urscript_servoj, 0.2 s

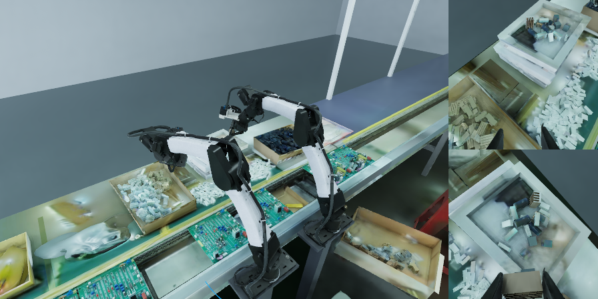R joints 1 126 123 -54 -17 -45, 551 -102 191, 52 31 -79, 71 -67 21, 37. L joints 18 120 109 -55 43 56, 498 196 187, 49 -56 -67, -75 -66 0, 36. Camera -310 550 824, 67 -48 -56, -58 -82 0
servoj([0.0108, 2.1933, 2.1413, -0.9388, -0.2988, -0.7820]) # right
rq_move(151) # right
servoj([0.3102, 2.0942, 1.9013, -0.9575, 0.7582, 0.9859]) # left
rq_move(155) # left

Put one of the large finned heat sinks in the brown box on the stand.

servoj([-0.0132, 2.1583, 2.1233, -0.9578, -0.3033, -0.7916]) # right
rq_move(168) # right
rq_move(157) # left
